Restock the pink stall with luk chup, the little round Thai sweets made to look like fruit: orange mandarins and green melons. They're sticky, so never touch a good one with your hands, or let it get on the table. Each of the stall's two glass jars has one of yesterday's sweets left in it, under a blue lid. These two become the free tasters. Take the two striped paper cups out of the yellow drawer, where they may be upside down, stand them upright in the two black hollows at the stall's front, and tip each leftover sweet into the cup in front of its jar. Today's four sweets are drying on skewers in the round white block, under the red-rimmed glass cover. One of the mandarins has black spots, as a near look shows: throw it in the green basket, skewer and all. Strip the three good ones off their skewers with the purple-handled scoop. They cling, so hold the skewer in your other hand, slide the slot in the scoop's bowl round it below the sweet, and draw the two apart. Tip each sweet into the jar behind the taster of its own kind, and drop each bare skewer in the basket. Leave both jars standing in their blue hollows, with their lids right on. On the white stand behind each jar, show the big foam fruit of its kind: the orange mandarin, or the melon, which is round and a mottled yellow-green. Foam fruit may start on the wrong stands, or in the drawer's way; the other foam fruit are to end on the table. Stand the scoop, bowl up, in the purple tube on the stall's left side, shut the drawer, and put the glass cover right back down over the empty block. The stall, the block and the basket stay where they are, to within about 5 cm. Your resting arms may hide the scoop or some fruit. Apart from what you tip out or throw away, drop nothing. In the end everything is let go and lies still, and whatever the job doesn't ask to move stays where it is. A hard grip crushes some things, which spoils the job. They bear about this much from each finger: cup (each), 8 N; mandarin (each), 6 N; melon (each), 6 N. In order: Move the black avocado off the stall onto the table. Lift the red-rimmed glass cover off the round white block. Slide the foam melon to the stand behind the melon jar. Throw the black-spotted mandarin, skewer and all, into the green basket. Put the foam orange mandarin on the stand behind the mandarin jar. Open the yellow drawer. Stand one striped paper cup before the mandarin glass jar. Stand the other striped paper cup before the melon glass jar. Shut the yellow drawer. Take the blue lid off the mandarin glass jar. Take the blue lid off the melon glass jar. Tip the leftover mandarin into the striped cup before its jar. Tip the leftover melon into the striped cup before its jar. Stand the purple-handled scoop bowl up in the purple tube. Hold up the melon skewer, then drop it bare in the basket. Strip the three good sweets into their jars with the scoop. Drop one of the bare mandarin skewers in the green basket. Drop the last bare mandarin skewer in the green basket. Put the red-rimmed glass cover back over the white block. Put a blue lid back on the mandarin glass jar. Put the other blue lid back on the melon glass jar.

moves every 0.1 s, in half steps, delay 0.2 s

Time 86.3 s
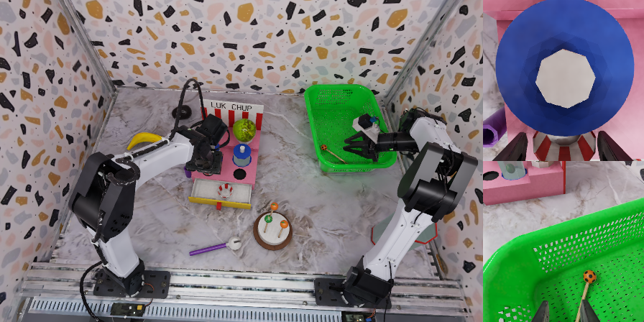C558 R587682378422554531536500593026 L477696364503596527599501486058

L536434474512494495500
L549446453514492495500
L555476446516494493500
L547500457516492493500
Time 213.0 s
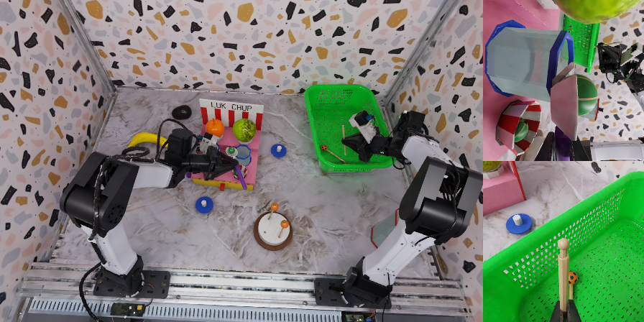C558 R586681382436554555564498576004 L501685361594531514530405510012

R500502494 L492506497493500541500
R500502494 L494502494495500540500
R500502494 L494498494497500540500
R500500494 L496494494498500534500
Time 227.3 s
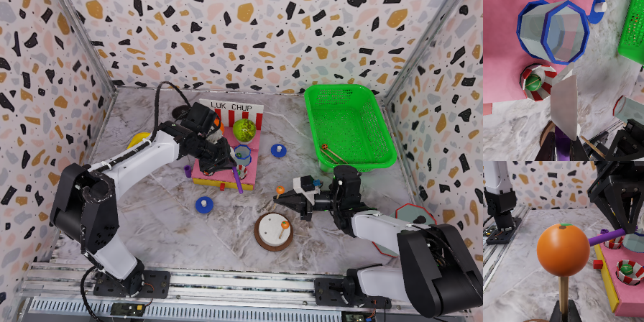C558 R525676328402515510510502599004 L499676355563577509576437513011

R514458529498504498500 L549440425505500456500
R512466523498502500500 L558436434509500453500
R507484512 L556444438507500455500
R504494504 L552448436507500457500
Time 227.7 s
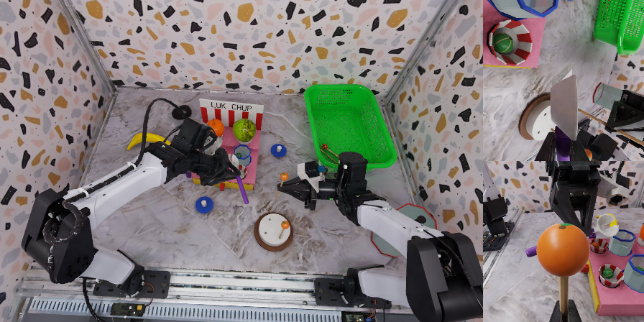C558 R528668334402516513513502599004 L502670343575565511564424513012

R502504496 L550446437507500457500
R500504498 L550442437509498455500
L550438441509496453500
L549436449511494453500
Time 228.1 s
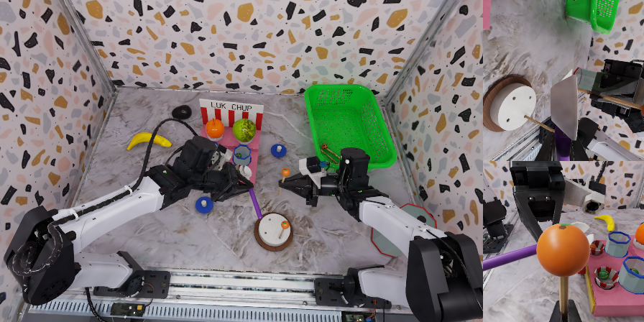C558 R528666335402516513514503599004 L511666331586551509550414511012

L551434457511494451500
L553430460513492447500
L544432471511492451500
L548432475511490447500
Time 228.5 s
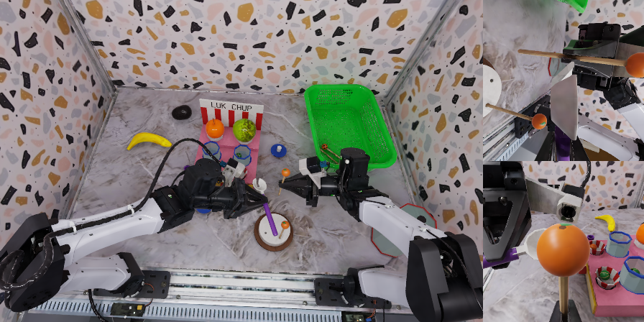C558 R528666335402516513513504599004 L519661319594534507534406509012

L553434478510490443500
L537448490509490455500
L533464484508494463500
L527468484506496470500
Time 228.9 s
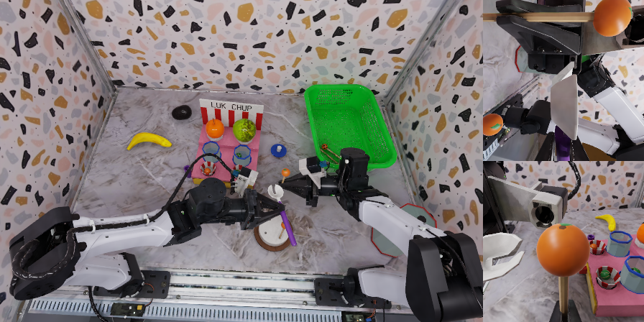C558 R528667335402516512513504599004 L529656311599515506514401506012

L521482487506498476500
L520494503503498484500
L513492521503496488500
L514492527501496492500
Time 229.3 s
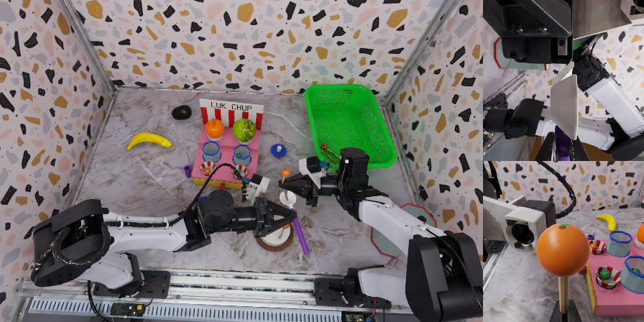C558 R528667335402516512513504599004 L535656307600504504504400505012

L512482525503496492500
L506472530505494490500
L500472528505496490500
L496476530503496490500
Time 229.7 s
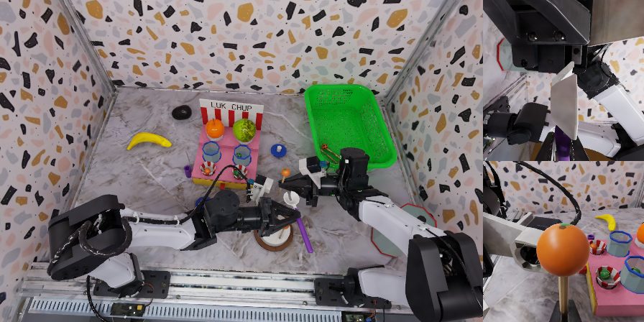C558 R528667335402516512513504599004 L538658309600505505505400506012

L496478528503496492500
L496478526503496492500
L497476522505496492500
L497478518505498492500
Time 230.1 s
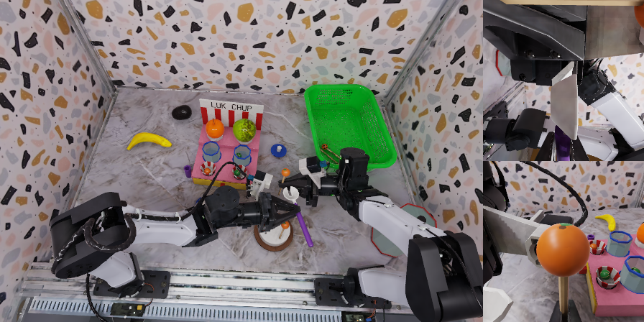C558 R528667335402516512513504599004 L538658312600504507504400506012

L497480514505498492500
L497480512505498492500
L497478510505498492500
L497478510505498492500
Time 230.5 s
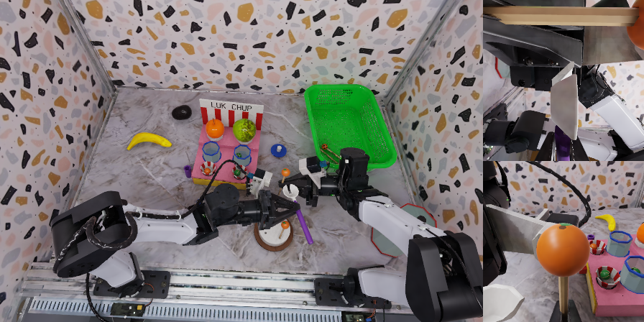C558 R528667335402516512513504599004 L538658314600504507504400506012

L497478510505498492500
L499480510504498494500
L498486506504498496500
L500490502
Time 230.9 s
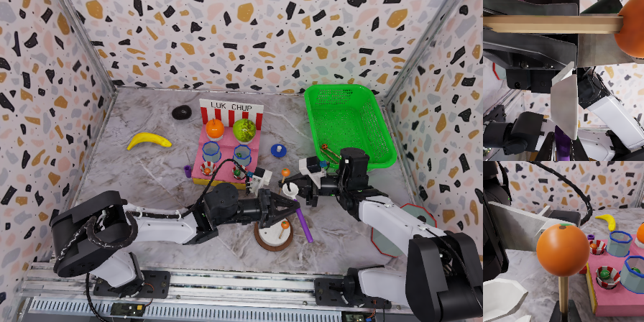C558 R528667335402516512513504599004 L537657314600502507502400505012

hold
hold
hold
L496500500
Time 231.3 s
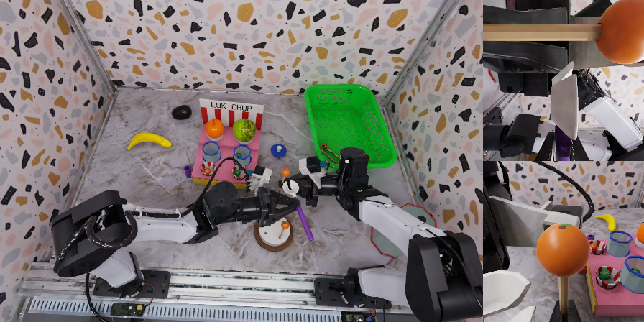C558 R528667335402516512513504599004 L537655315600501508500400505012

L494502498
L492502501
L490502501
L490502505
L490502505
L490504505
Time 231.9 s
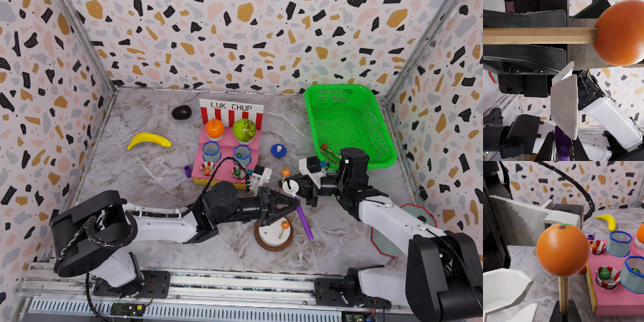C558 R528667335402516512513504599004 L537655315600501508500400504012

L492504503
L492504503
L492504503
L494504500
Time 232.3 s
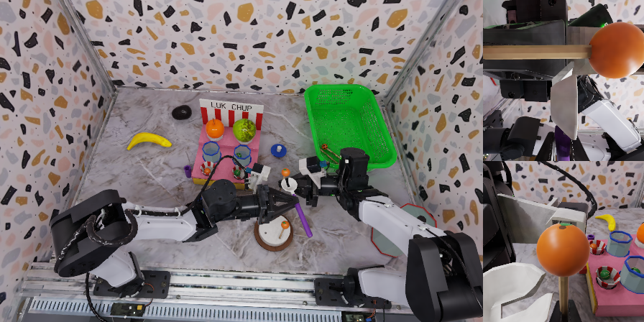C558 R528667335402516512513504599004 L537655317600500509500400504012

L496506498
L496504496
L496504496
L496506498
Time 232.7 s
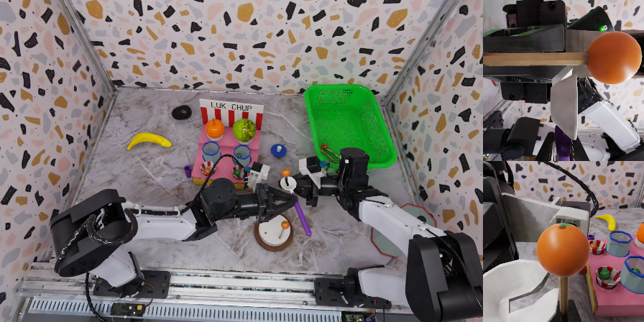C558 R528667335402516512513504599004 L536655318600500509500400504012

L496504498
L496504498
L498504498
L498506498
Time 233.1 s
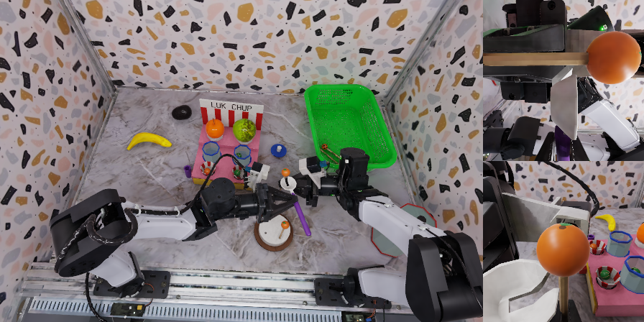C558 R528667335402516512513504599004 L536655318600500508500400504012

L498504498
L498504498
hold
hold
hold
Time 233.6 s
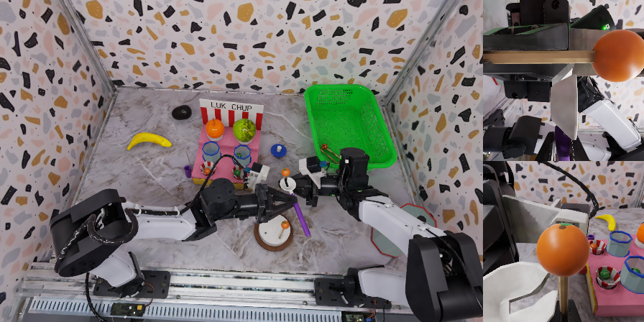C558 R528667335402516512513504599004 L536656317600501508500400504012

hold
L498498502
L498498504
L496498506
L497498508
L497498510
L497500510
L497500514
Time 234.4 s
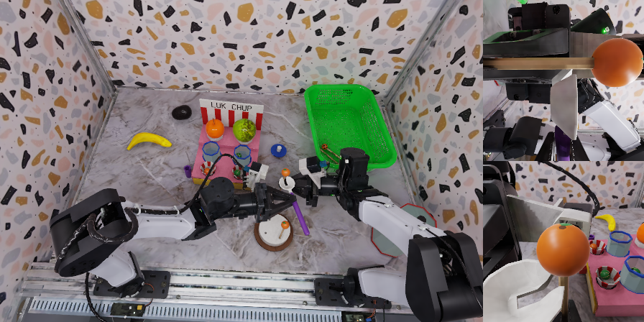C558 R528667335402516512513504599004 L535656318600501508500400504012

L497500516
L499500516
L499500522
L500500528
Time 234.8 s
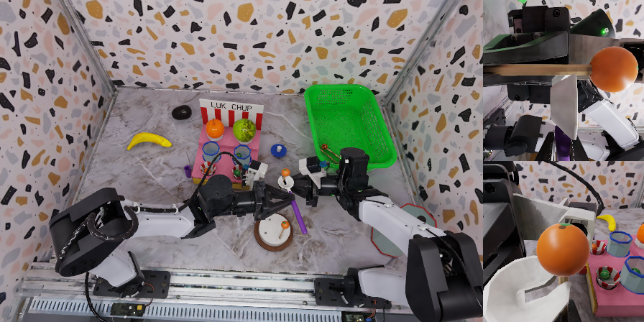C558 R528667335402516512513504599004 L535656319600501506501400504012

L500500532
L500500532500494500500
L502500532500492500500
L504500532500490500500
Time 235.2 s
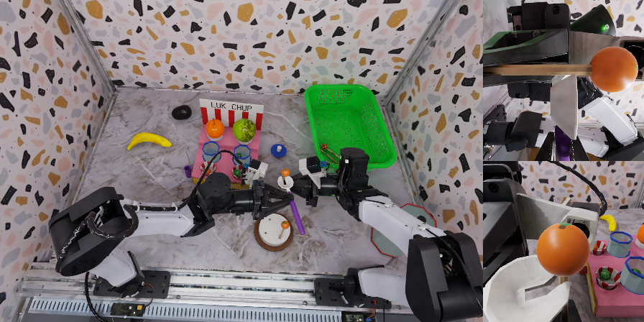C558 R528667335402516512513504599004 L534656319600501503501400504012

L504500532500490500500
L504500532500488500500
L504500528500490500500
L501500522500490500500
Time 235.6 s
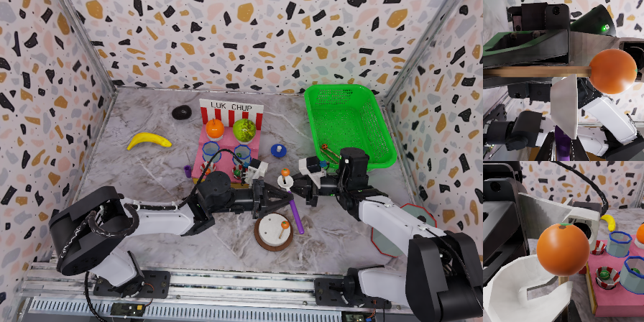C558 R528667335402516513513504599004 L534656319600501502501400504011

L503502510
hold
L502502496
L502502494
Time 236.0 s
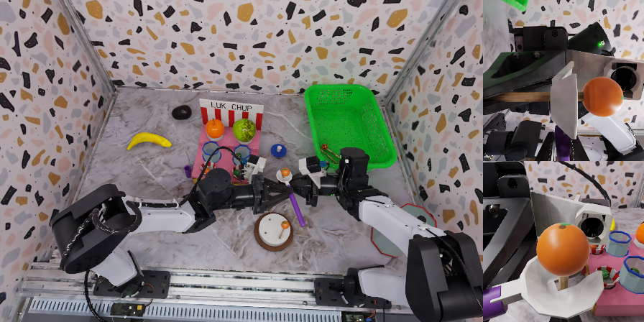C558 R528667335402516513514504599004 L534655323600500508500400504012

L501502492
L502502494
L502502494
L502502494
L502502494
L502502494
L502502494
L500502494
